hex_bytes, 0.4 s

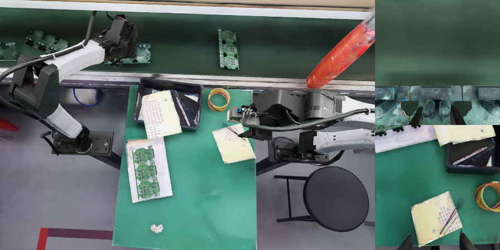R 170 760 221, -56 83 4, 7 0 100, 47. L -233 877 576, 0 82 57, 100 0 -1, 26. Camera 962, 0 96 29, 100 0 0

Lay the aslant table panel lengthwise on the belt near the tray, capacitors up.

8008008008008008007C2810702973806762831D54
